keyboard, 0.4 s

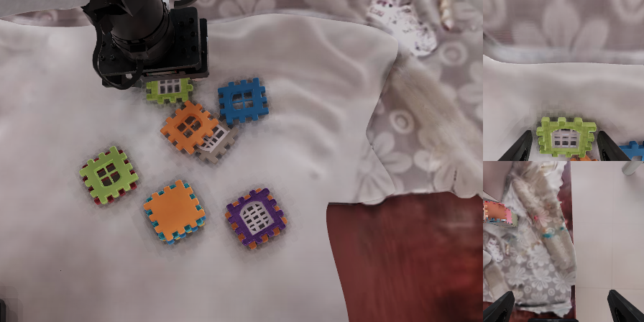R 406 402 436, -7 89 45, 99 2 12, 95. L -144 692 367, 2 100 7, 100 -3 5, 66. Camera 711, -8 93 35, 100 9 0

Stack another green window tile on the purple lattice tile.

L> e1 x24
